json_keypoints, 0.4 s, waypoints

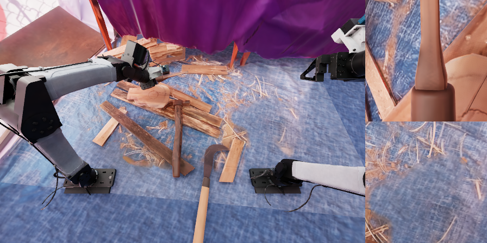R 275 -427 307, 47 1 -88, 0 -100 -1, 95. L 445 136 110, 52 -33 -79, -85 -23 -47, 33. Camera -34 1 616, 44 0 -90, 0 -100 0
{"right": {"points": [217.6, -427.6, 412.2, 274.6, -369.4, 307.1, 274.4, -484.0, 306.1]}, "left": {"points": [382.1, 175.3, 204.9, 422.1, 129.9, 98.0, 467.1, 142.0, 122.7]}}

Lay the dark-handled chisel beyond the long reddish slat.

{"right": {"points": [217.5, -427.5, 412.2, 274.6, -369.4, 307.1, 274.4, -484.0, 306.1]}, "left": {"points": [449.0, 80.6, 188.7, 493.3, 27.1, 90.3, 508.7, 22.0, 102.0]}}
